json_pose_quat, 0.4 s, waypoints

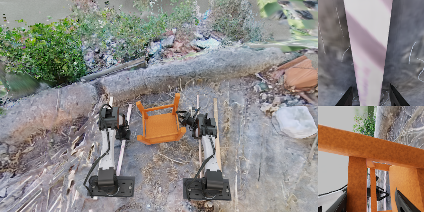R 521 -108 133, 53 85 -8, -3 -8 -100, 66. L 377 277 3, -9 -1 -100, -3 -100 1, 51. Camera -126 -22 1330, 51 4 -86, 3 -100 -2
{"right": {"position": [0.521, -0.108, 0.133], "rotation": [0.650, -0.708, 0.196, -0.192], "gripper": 0.066}, "left": {"position": [0.377, 0.277, 0.003], "rotation": [0.004, 0.999, -0.016, -0.045], "gripper": 0.051}}

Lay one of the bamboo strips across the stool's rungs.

{"right": {"position": [0.492, -0.161, 0.142], "rotation": [0.625, -0.705, 0.291, -0.164]}, "left": {"position": [0.396, 0.278, 0.005], "rotation": [0.002, 1.000, -0.017, -0.021], "gripper": 0.050}}
